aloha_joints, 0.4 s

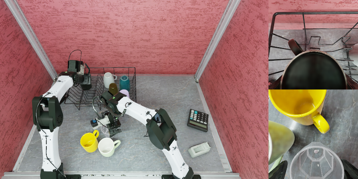R joints 49 125 108 -65 -23 -66, 252 82 85, -22 36 -91, 89 44 -5, 98. L joints -3 130 114 -34 -1 -2, 597 281 118, 64 0 -77, 0 -100 0, 79. Camera -107 -58 879, 63 -1 -78, 0 -100 1
[-0.051, 2.263, 1.990, -0.594, -0.023, -0.041, 0.79, 0.849, 2.182, 1.890, -1.133, -0.408, -1.147, 0.99]

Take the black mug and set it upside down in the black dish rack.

[-0.053, 2.258, 1.906, -0.494, -0.025, -0.048, 0.37, 0.848, 2.174, 1.832, -1.060, -0.405, -1.149, 1.00]
